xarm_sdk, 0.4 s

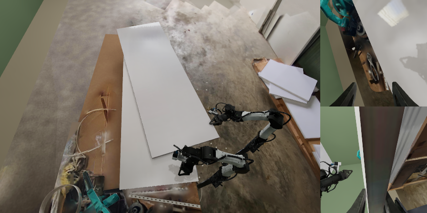R 341 80 209, 21 95 -24, -7 -23 -97, 24. L 198 536 323, 2 65 -76, 42 -69 -59, 54. Camera 127 753 1402, 42 -31 -85, -59 -81 0
right.set_servo_cartesian([340.6, 79.9, 208.6, -103.8, 1.2, -12.9])
right.set_gripper_position(220)
left.set_servo_cartesian([198.0, 536.1, 323.0, -142.3, -16.8, 18.7])
left.set_gripper_position(490)

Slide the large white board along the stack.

right.set_servo_cartesian([350.7, 136.5, 228.1, -100.7, -0.9, -19.2])
right.set_gripper_position(0)
left.set_servo_cartesian([204.6, 524.4, 334.0, -131.7, -14.0, 18.6])
left.set_gripper_position(498)
